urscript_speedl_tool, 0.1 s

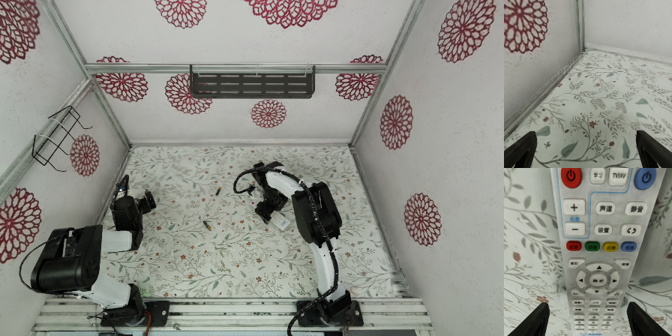R 80 857 466, 10 99 -10, 68 1 74, 76. L -457 786 506, -38 33 87, 92 0 40, 93. Camera 887, 0 77 64, 100 0 0

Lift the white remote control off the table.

speedl(in_tool([0.003, -0.001, 0.018, 0.00, 0.00, 0.00]), a=5) # right
rq_move(48) # right
speedl(in_tool([0.000, 0.000, 0.000, 0.00, 0.00, 0.00]), a=5) # left
rq_move(0) # left
